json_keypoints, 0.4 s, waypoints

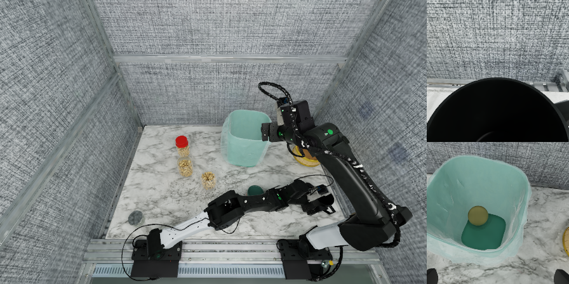R 358 -165 381, 78 8 -62, 12 -99 1, 92. L 185 -413 100, 4 -97 -25, -100 -4 -2, 79. Camera -121 71 876, 64 0 -77, 0 -100 0
{"right": {"points": [264.8, -175.4, 456.3, 351.5, -109.5, 380.8, 364.6, -221.1, 382.1]}, "left": {"points": [180.2, -296.7, 129.3, 135.3, -414.7, 99.0, 234.4, -411.2, 100.6]}}

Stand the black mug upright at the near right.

{"right": {"points": [267.6, -173.7, 450.6, 354.1, -108.5, 373.7, 365.7, -221.5, 375.0]}, "left": {"points": [180.6, -298.5, 83.0, 147.2, -415.0, 49.6, 222.3, -412.3, 49.6]}}
